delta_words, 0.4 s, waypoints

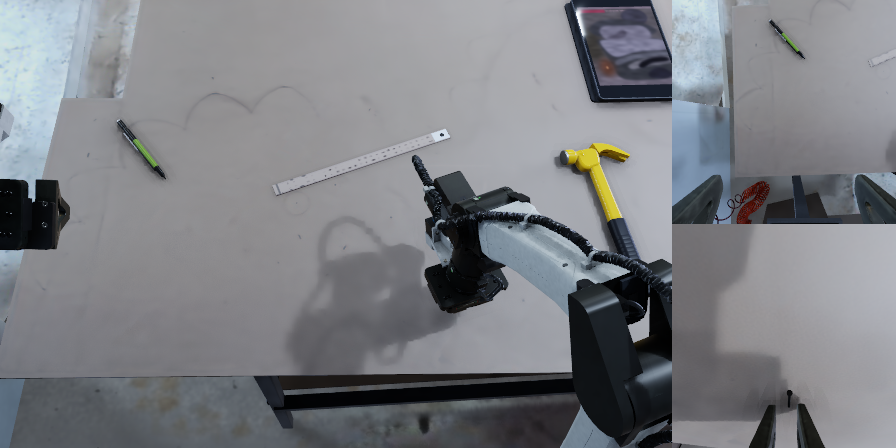R 199 851 278, 4 99 -11, 95 0 33, 15. L -335 561 285, 0 88 47, 100 1 -3, 94. Camera 874, 1 90 44, 100 -2 0

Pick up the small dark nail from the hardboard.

R left 2 up 5 away 15 tipaway 2 cw 1 tipleft 1 close 1
